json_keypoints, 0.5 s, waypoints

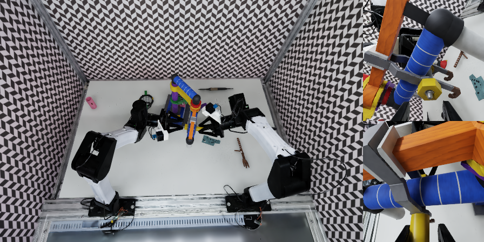R 284 -94 208, 0 89 -46, 96 -14 -26, 32. L 308 -3 211, -14 -99 -2, -41 8 -91, 39. Camera -92 19 943, 49 -3 -87, -3 -100 2
{"right": {"points": [283.7, -201.2, 263.2, 259.5, -90.9, 215.1, 308.8, -98.1, 201.6]}, "left": {"points": [325.5, 115.7, 213.6, 296.0, -0.7, 184.3, 320.3, -5.4, 238.2]}}

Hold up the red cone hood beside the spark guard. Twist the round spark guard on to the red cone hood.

{"right": {"points": [280.1, -225.4, 279.0, 255.0, -115.4, 230.5, 305.1, -122.5, 216.8]}, "left": {"points": [316.3, 156.5, 190.5, 314.0, 34.0, 174.0, 348.1, 41.2, 221.6]}}
